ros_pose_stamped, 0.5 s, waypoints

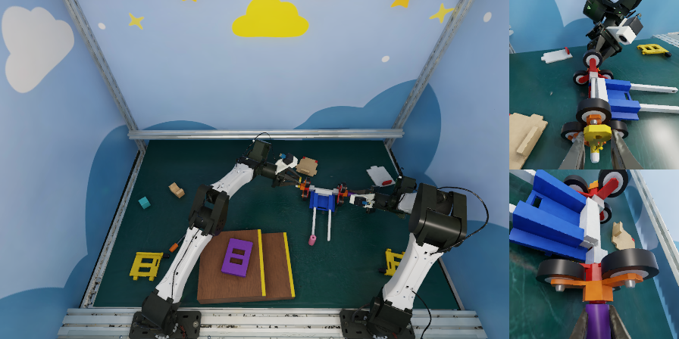R 437 -328 39, 56 72 -41, 69 -13 71, 20. L 475 -117 82, -19 -94 -27, -98 20 0, 23. Camera -126 36 892, 63 1 -78, 0 -100 -1
right_pose: {position: {x: 0.4375, y: -0.3280, z: 0.0386}, orientation: {x: -0.522, y: -0.659, z: -0.541, w: 0.003}}
right_gripper: {position: 0.0199}
left_pose: {position: {x: 0.4755, y: -0.1168, z: 0.0821}, orientation: {x: 0.505, y: -0.617, z: 0.384, w: 0.466}}
left_gripper: {position: 0.0231}

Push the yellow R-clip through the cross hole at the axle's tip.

right_pose: {position: {x: 0.4374, y: -0.3280, z: 0.0387}, orientation: {x: -0.522, y: -0.659, z: -0.542, w: 0.004}}
right_gripper: {position: 0.0000}
left_pose: {position: {x: 0.4730, y: -0.1189, z: 0.0727}, orientation: {x: 0.507, y: -0.615, z: 0.383, w: 0.466}}
left_gripper: {position: 0.0000}
